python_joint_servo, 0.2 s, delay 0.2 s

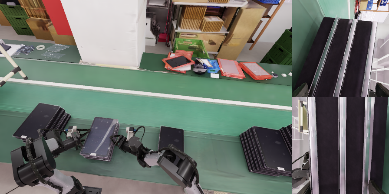R joints 57 126 62 51 -10 80, 283 186 88, 37 90 -22, 4 -26 -97, 75. L joints 41 96 37 -21 75 -13, 293 349 91, 67 -70 -26, 21 -16 96, 91. Camera -42 -14 890, 66 4 -75, 10 -99 3
right.servo_j([0.999, 2.208, 1.085, 0.890, -0.180, 1.390])
right.gripper.move(0.075)
left.servo_j([0.712, 1.683, 0.651, -0.359, 1.304, -0.234])
left.gripper.move(0.091)

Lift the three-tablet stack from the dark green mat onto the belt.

right.servo_j([1.016, 2.075, 1.004, 0.974, -0.077, 1.418])
right.gripper.move(0.068)
left.servo_j([0.566, 1.603, 0.709, -0.436, 1.396, -0.367])
